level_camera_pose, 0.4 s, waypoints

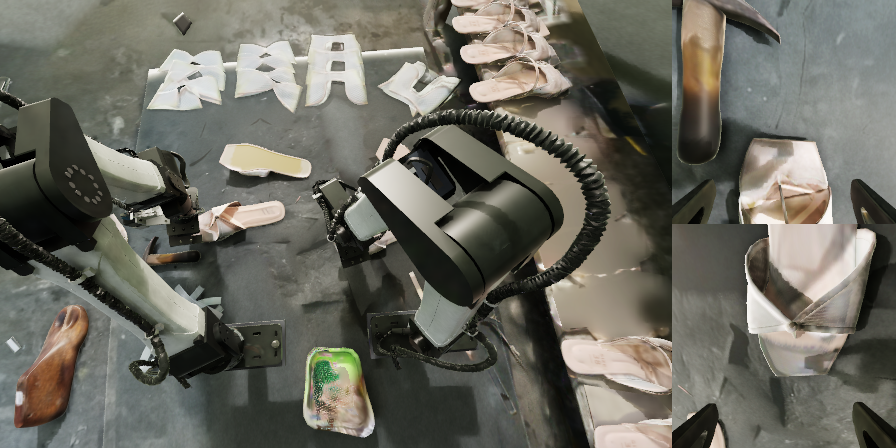R 48 664 169, -3 99 15, 32 15 -93, 94. L -358 676 206, -28 96 -1, -22 -6 97, 94. Camera 745, 4 95 30, 100 -4 0
R512666292497599515532515407094 L411669302472596499478494597094

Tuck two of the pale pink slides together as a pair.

R512683291507600502533500406094 L412683303475597492475501597094
